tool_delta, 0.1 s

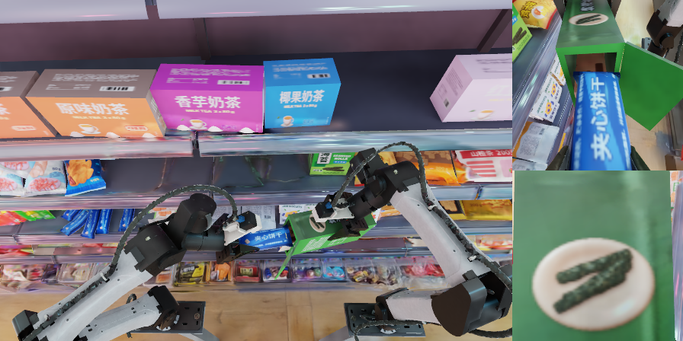R 172 709 313, -60 79 -11, -25 -6 97, 70. L -22 678 261, 82 55 16, 18 2 -98, 45. Camera 837, -2 82 57, 100 2 0

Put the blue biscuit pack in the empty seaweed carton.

R500500500500500500499 L508493507504502501499
